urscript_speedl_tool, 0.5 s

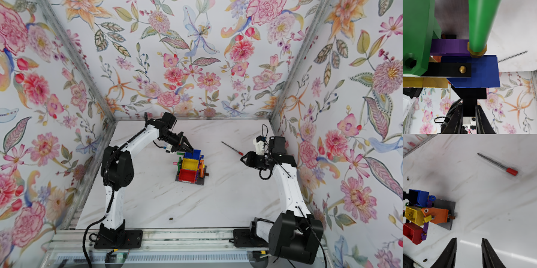R 213 713 422, -44 75 50, 86 50 1, 31. L -61 741 505, 76 64 -13, 16 0 99, 17. Camera 901, 0 77 64, 100 0 0

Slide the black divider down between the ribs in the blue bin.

speedl(in_tool([0.000, 0.000, 0.000, 0.00, 0.00, 0.00]), a=5) # right
rq_move(170) # right
speedl(in_tool([0.016, 0.001, 0.013, 0.00, 0.00, 0.00]), a=5) # left
rq_move(255) # left
